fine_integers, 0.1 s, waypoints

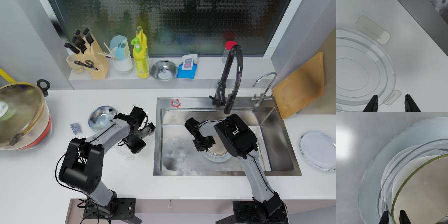R 341 -136 87, 11 -30 -95, 33 -89 32, 15. L 253 221 259, -1 -1 -100, -73 -69 1, 34. Camera -104 49 1167, 52 3 -85, 3 -100 -2
34148,-13631,8726,27749,4923,851,1464,25296,22085,25949,28775,-12438,-40,3363

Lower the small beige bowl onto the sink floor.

33996,-13689,8748,27664,4886,940,1442,25342,22069,25957,28776,-12481,-150,3399
